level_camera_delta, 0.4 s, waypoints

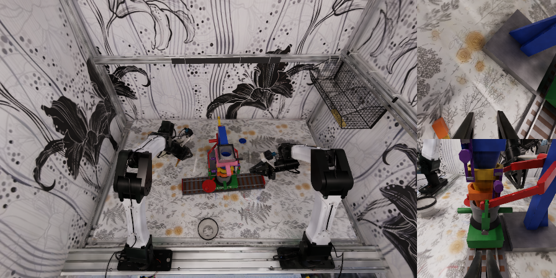R 193 785 465, -97 22 -7, -7 2 100, 7. L -106 817 580, 55 79 25, 67 -24 -70, 26. Camera 897, -1 77 64, 100 1 0

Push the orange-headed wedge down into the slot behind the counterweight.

R500500500500500500499 L466517513476473532501
